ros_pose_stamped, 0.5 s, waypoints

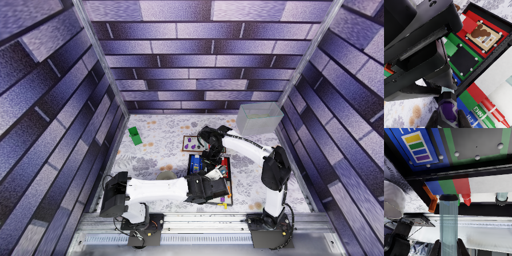R 206 -3 137, -34 31 -89, -37 -91 -18, 16. L 164 6 171, 71 -15 -69, -63 -58 -52, 21. Camera -143 68 886, 65 0 -76, 0 -100 0
right_pose: {position: {x: 0.2062, y: -0.0033, z: 0.1372}, orientation: {x: -0.957, y: 0.166, z: 0.201, w: 0.129}}
right_gripper: {position: 0.0163}
left_pose: {position: {x: 0.1636, y: 0.0064, z: 0.1707}, orientation: {x: -0.806, y: 0.443, z: -0.376, w: 0.114}}
left_gripper: {position: 0.0212}

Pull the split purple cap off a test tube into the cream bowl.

right_pose: {position: {x: 0.2207, y: -0.0060, z: 0.1240}, orientation: {x: -0.960, y: 0.168, z: 0.186, w: 0.121}}
right_gripper: {position: 0.0004}
left_pose: {position: {x: 0.1597, y: 0.0100, z: 0.1764}, orientation: {x: -0.797, y: 0.459, z: -0.374, w: 0.124}}
left_gripper: {position: 0.0108}
